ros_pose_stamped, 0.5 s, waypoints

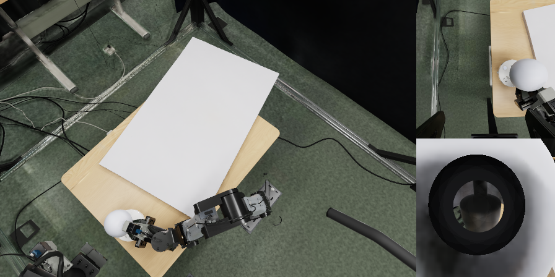R 312 156 110, 91 41 -11, 41 -91 2, 23. L 273 272 304, 46 -1 -89, 0 -100 2, 92. Camera 56 8 1042, 26 -28 -92, -74 -67 0
right_pose: {position: {x: 0.3117, y: 0.1562, z: 0.1102}, orientation: {x: -0.727, y: -0.164, z: -0.654, w: 0.135}}
right_gripper: {position: 0.0225}
left_pose: {position: {x: 0.2730, y: 0.2723, z: 0.3042}, orientation: {x: 0.972, y: 0.004, z: 0.235, w: 0.007}}
left_gripper: {position: 0.0922}

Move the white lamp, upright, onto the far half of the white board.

right_pose: {position: {x: 0.4753, y: 0.0156, z: 0.1222}, orientation: {x: -0.741, y: -0.149, z: -0.641, w: 0.133}}
right_gripper: {position: 0.0000}
left_pose: {position: {x: 0.2731, y: 0.2723, z: 0.3043}, orientation: {x: 0.972, y: 0.004, z: 0.235, w: 0.007}}
